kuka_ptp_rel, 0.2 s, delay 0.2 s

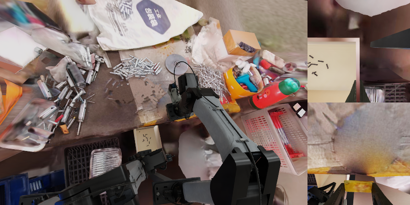R joints 0 100 65 -53 0 -10, 309 -228 59, 4 0 -100, 18 -98 0, 43. L joints -70 126 52 4 5 11, 117 -139 -98, 3 -36 -93, -99 -13 2, 3. Camera 150 1 700, 31 -21 -93, -6 -98 20

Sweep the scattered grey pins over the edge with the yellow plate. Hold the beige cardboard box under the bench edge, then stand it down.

R: PTP_REL {A1 -2.68, A2 3.14, A3 3.83, A4 -0.71, A5 -0.30, A6 -2.75}
R: GRIP(33.2)
L: PTP_REL {A1 -1.14, A2 -1.97, A3 -3.95, A4 1.78, A5 -0.38, A6 -1.03}
L: GRIP(0.0)
